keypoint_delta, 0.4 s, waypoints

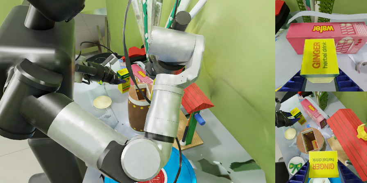R 86 485 610, -2 77 64, 99 10 -10, 54. L -79 729 920, 71 53 47, 55 0 -83, 47. Camera 851, 0 67 75, 100 0 0

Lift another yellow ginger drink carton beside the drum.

R474495578498516462416508489 L500500500474500538525500462
